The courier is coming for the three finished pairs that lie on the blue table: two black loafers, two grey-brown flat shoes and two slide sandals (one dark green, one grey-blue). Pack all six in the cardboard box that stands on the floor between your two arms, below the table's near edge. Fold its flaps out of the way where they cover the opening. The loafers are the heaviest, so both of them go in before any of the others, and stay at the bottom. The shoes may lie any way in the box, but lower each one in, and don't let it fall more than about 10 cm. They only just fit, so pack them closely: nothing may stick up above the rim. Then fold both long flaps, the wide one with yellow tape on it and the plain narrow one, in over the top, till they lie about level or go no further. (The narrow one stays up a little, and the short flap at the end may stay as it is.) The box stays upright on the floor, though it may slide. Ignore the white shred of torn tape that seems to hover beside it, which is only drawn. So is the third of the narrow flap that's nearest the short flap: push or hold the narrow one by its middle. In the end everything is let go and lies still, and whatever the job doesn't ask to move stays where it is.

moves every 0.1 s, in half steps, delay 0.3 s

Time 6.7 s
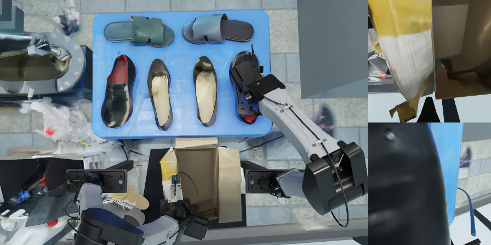C586 R558701277528596499596472495008 L493725188494600497600506500000

R494494505 L503484518504502495500
R494496505 L505484516504502495500
R494494505 L505484516504502495500
R489468513505500506493 L504486514
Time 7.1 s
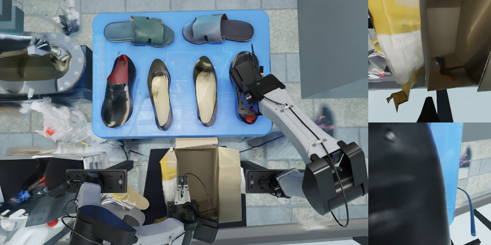C586 R558701277528596499596472495008 L496721188496600497600505500000

R487440521506500506493 L501488511
R486416525509500505493 L496496507
R494400532516500501493 L494500505
R505390525518500497493 L493502502
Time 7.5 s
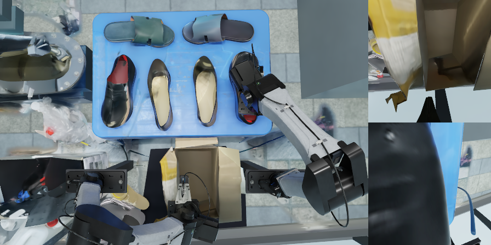C586 R557700276527596497596473496008 L498720190498600498600502499000

R512384514516500497493 L493502502
R512412516518500497493 L494502500
R507442523521500498493 L496502501
R510464522520502496493
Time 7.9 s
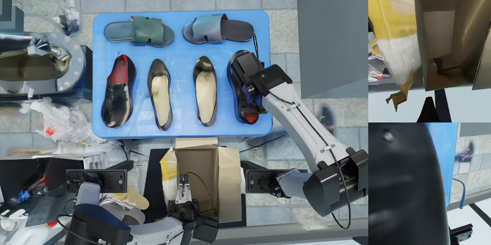C586 R556689275525597492597475498008 L498719190499600498600501499000

R510468520516502495493
R510468520516502495493
R510468520516502495493
R511472518516502495493
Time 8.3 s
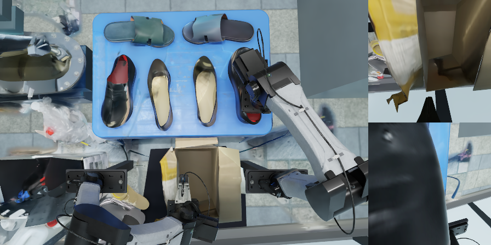C586 R555684276524597493597476498008 L497719190498600498600502499000

R510478514514502496493
R508488509508502496493
R505496504
hold
